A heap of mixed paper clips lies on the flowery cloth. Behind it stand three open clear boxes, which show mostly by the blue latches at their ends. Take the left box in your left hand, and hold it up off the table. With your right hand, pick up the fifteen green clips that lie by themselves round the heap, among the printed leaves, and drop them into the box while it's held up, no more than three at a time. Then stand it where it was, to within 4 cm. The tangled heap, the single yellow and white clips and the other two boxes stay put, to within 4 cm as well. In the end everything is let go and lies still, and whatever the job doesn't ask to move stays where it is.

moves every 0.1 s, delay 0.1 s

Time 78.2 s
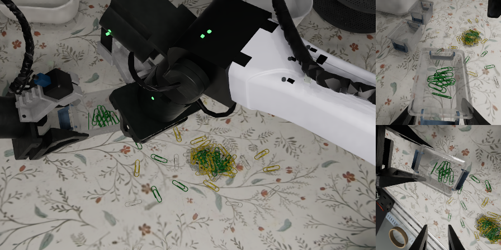C569 R488645301463593497574531559025 L464660314577559524529500404056

R543566481515470472500 L454495496500504498490
R531558493511482482500 L465496490499506497490
R519546502506492488500 L480497486499508496490
R512540504502496489500 L488496487499507495490
R509534504500498490500 L496495490499506495490
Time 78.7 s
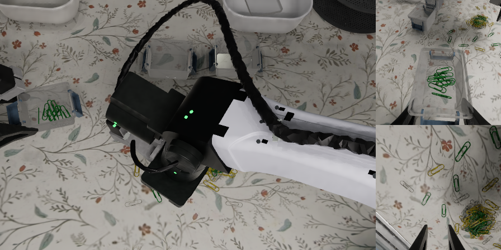C569 R500665291488599501555506583025 L446660315575561525530502405056

R512534501498500489500 L501494493499504495490
R515531499498500488500 L503494495499503495490
R517531497497500488500 L503494496499501495490
R517528497498500488500 L503494497498501495490
R516523497498501490500 L503494498498500495490
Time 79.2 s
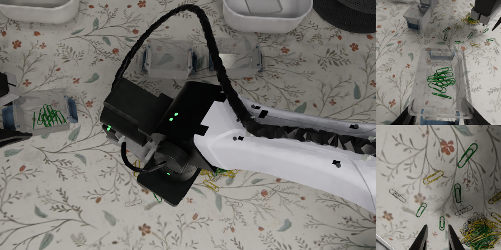C569 R499671292491600499554505584025 L445660314577560523526503404056

R515519497499501491500 L502495499498500496490
R515518497499501491500 L502497499
R516518497499501491500 L501498499
R516518497498501491500
R514515497498501492500
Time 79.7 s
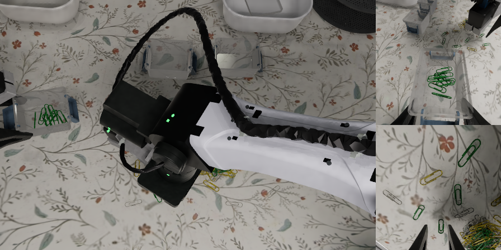C569 R500673292494600499554504584025 L446659314579558522526500403056

R509509498499501494500
R506503498500501497500
R504500498
R504500498
R504500499
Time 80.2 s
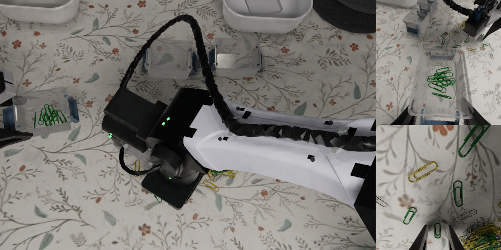C569 R502676292498600499554502584025 L446659313579557521526500403056

R503500499
R503500498
R503500498
R503500498
R503500498
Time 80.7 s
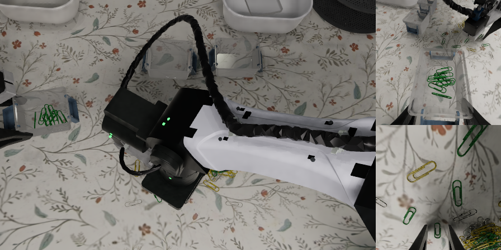C569 R503676292499600499555502583025 L446659313579557521526500403056

R502500499
R502500499
hold
R501500499
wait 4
R500501499499499499474
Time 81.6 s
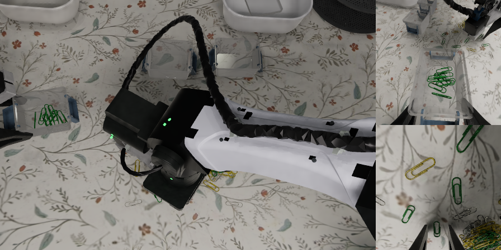C569 R503676291499600499555502583025 L446659313579557521526500403056

R501502499499499499474
R499502500500499500491
R497502502500500501494
R494479503500502505494
R492456503500504509494
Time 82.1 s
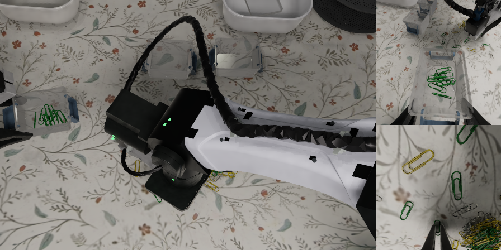C569 R505676291501600498555501583006 L446659313579557521526500403056

R483432506499508517494
R470413512500512527494
R457410517499515532494
R451417517498515533494
R439432520496515532494
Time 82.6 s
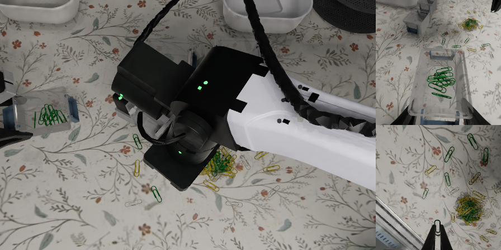C569 R498650295479598499565515575006 L446659314579557521526500403056

R430441523496515533494
R420457529496514532494
R413473534497513530494
R411491537499509523494
R412499537501505518494
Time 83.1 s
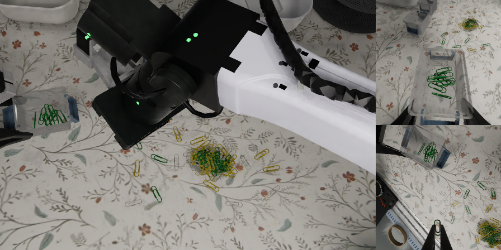C569 R479641303457590499571535562006 L446659314579557521526500403056

R422501534503502516494
R433502525504500514494
R453493515504499513494
R465483511504499513494
R473477508505499513494
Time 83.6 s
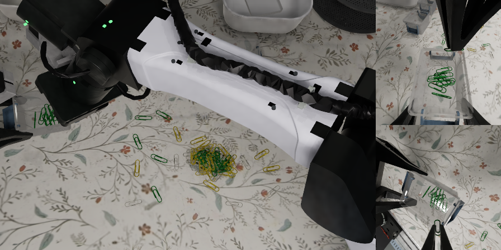C569 R460651312454589499572538558006 L446659314579557522526500403056

R475475508505499513494
R475476507505498513494
R476477507505498513494
R478479507505498511494
R484485505504499508494
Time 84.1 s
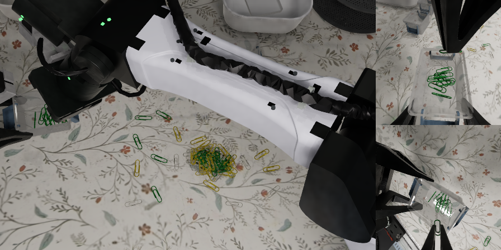C569 R458648313449586500570541559006 L446659314579557522526500403056

R489490503502499505494
R495497502
hold
R500503501
R501503501
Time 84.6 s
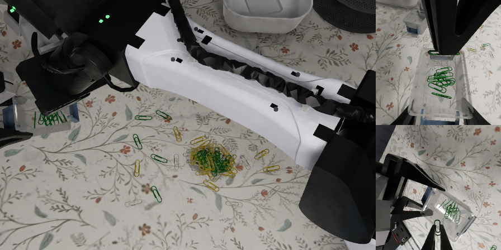C569 R454644314444583502566544561006 L446659314579557522526500403056

R501503501
R501503501
R501502501
hold
hold
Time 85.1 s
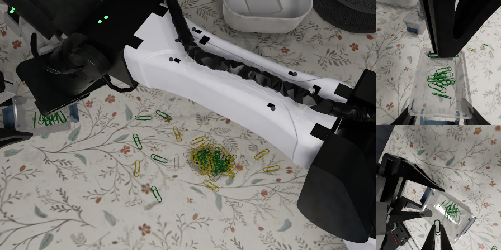C569 R454644314444583502567544560006 L446659314579558521526500403056

hold
R502501500
R502501500
R502500499500500500520
R502499499500500500520
R522499503502496494515
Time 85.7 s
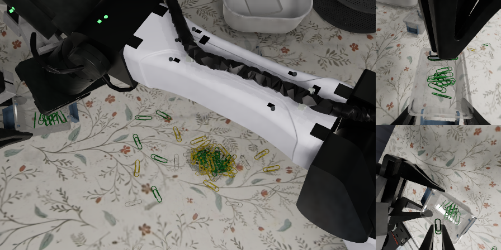C569 R454644314444583502567544560017 L446659314579558521526500403056

R542498507504492487500
R562503511506486479500
R576504516509482475500
R579512515511479472500
R579521512511477470500
